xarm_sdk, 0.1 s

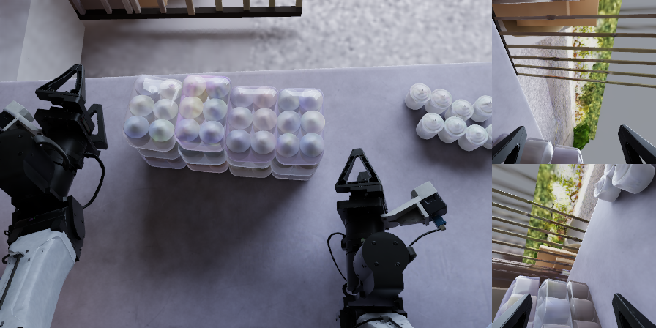R 517 -167 75, 98 -6 -16, -18 -33 -93, 79. L 628 266 135, 97 -14 -21, 21 -2 98, 92. Camera 304 2 753, 31 2 -95, 0 -100 -2
right.set_servo_cartesian([517.4, -167.3, 74.9, -100.0, -19.4, -90.4])
right.set_gripper_position(710)
left.set_servo_cartesian([628.4, 266.2, 134.5, 102.2, 0.8, 81.9])
left.set_gripper_position(823)

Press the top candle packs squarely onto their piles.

right.set_servo_cartesian([490.1, -159.2, 92.8, -96.6, -26.7, -90.8])
right.set_gripper_position(706)
left.set_servo_cartesian([611.0, 274.9, 157.0, 102.1, 0.1, 81.8])
left.set_gripper_position(833)
